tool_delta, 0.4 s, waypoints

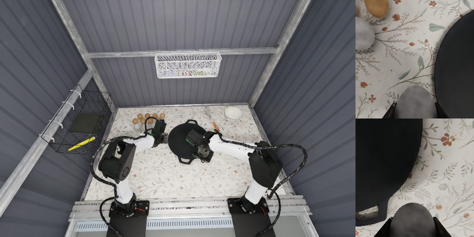R 128 814 378, 5 99 15, 87 3 -49, 43. L -118 831 537, 8 80 59, 99 0 -13, 41. Camera 890, -1 77 64, 100 2 0

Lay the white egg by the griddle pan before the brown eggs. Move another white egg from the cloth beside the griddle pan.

R420441495502501502497 L566484543504505492496
